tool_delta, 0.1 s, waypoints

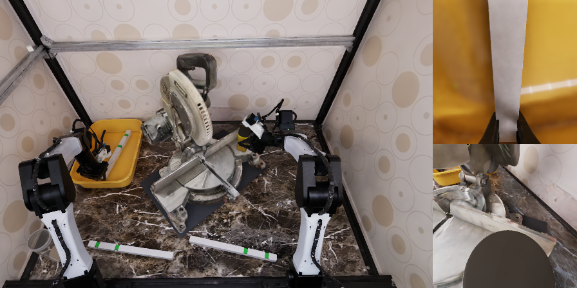R 103 735 638, -79 47 39, 44 0 90, 39. L -486 858 537, 1 100 3, 98 0 -19, 20. Camera 882, -1 77 64, 100 1 0

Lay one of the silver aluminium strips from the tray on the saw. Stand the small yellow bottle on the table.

R502497471500498501461 L500500500501500499480
